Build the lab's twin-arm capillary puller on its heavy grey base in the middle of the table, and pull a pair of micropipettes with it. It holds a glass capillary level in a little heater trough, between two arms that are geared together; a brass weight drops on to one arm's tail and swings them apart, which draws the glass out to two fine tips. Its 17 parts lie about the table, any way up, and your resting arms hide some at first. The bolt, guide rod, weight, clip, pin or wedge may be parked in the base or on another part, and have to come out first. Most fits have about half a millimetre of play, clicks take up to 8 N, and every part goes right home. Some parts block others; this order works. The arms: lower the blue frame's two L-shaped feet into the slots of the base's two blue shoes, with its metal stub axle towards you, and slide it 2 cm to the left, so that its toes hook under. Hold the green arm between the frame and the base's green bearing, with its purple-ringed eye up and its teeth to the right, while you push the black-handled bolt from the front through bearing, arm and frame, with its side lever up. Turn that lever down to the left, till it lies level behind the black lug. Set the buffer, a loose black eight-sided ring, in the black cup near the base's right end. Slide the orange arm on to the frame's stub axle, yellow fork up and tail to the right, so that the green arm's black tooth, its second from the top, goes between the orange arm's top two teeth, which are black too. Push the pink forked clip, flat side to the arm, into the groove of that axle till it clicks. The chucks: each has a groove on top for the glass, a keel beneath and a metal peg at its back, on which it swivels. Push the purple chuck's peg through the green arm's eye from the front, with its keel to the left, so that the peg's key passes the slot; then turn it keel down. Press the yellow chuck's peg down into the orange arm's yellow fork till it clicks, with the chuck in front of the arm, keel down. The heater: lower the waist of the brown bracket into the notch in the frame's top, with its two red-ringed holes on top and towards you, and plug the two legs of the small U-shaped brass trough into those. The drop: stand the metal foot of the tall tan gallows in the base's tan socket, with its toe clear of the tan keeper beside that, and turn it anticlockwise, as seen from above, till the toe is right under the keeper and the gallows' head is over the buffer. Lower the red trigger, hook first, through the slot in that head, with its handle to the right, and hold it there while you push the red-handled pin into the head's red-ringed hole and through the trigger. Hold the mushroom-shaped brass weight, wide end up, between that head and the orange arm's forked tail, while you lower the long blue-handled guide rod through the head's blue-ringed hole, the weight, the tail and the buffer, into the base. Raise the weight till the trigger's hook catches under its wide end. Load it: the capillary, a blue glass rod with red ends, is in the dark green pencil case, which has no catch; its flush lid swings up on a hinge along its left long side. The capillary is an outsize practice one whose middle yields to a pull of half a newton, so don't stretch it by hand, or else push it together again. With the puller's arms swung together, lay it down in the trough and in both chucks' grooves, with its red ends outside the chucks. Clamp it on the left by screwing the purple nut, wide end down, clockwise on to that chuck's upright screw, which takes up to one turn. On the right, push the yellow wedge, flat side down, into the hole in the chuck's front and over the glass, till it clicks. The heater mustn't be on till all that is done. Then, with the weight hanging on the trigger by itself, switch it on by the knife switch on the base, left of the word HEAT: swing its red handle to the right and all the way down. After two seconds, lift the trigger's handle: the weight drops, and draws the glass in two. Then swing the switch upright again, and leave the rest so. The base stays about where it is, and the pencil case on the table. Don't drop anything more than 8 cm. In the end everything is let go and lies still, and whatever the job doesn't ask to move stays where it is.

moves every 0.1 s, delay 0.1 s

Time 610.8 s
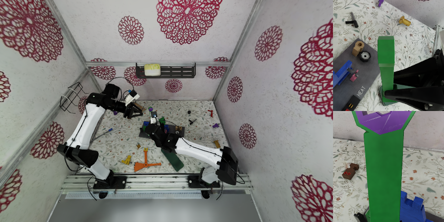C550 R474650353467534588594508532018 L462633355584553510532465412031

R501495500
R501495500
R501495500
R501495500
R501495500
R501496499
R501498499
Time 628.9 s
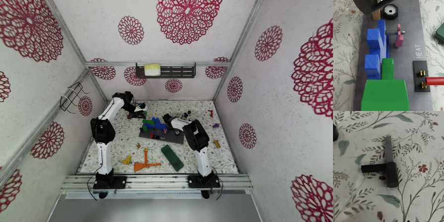C550 R539707386567555550562495422029 L459677380576564489483503401014

R503502498 L500502498
R502501499
hold
hold
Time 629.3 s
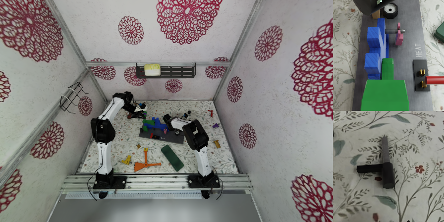C550 R540708386568554549561494421029 L459677380575565489483502401014

L500500498
hold
R506503503497499503517
R511505507495498507517
R518508511491496512509
R519511513489494516500
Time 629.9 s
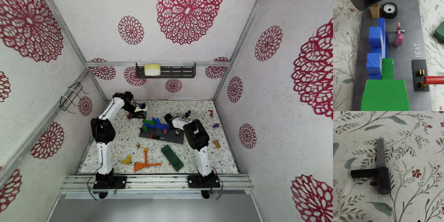C550 R544708387569556546560492421045 L459677380575565488483502401014

R515511512489492517500
R508508513491491518500
R502508513495492514500
R498509512498492511500
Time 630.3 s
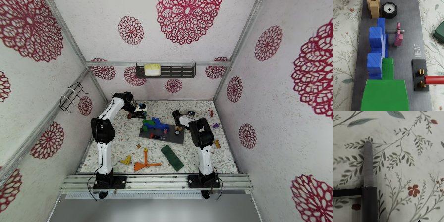C550 R553714390562568539561489422045 L459677380575565488483502401014

R495507510500493508500
R495508509500494506500
R496509507500496505500
R497511506500496505500
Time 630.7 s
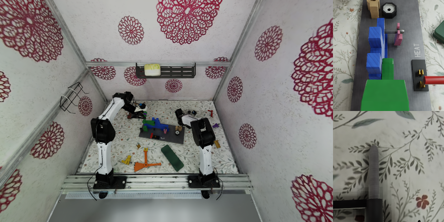C550 R555715393557571540564491424045 L459677379575565488483501401014

R497513505500497505500
R497514505500497504500
R498514504499497504500
R498514503499497504500
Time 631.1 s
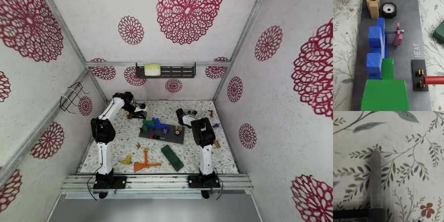C550 R556717395557571540564492424045 L459677379575565488483501401014

R497512502499497504500
R495509502500497504500
R493509500499496504500
R493508500499497504500
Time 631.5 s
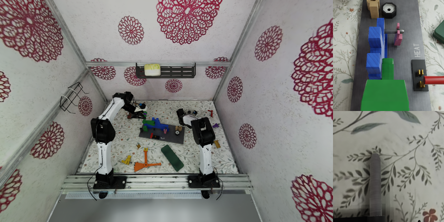C550 R557717395557571541564492424045 L459677379575565488483501401014

R493509499499497504500
R493508499499497504500
R493508499499497504500
R493508499499497504500
R493508499499497504500
R493508499499497504500
R494507500499497504500
